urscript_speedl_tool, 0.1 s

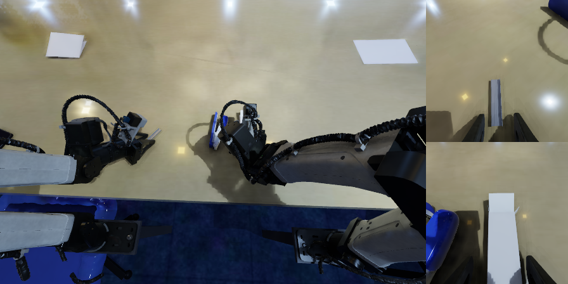R 90 533 275, 4 64 77, 100 -1 -5, 56. L -227 542 258, 52 62 58, 75 -1 -66, 32. Camera 556, -2 91 41, 100 2 0

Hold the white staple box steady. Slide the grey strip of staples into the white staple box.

speedl(in_tool([0.000, 0.000, 0.000, -0.02, -0.03, -0.01]), a=5) # right
rq_move(105) # right
speedl(in_tool([-0.003, -0.004, 0.000, 0.00, 0.00, 0.00]), a=5) # left
rq_move(170) # left
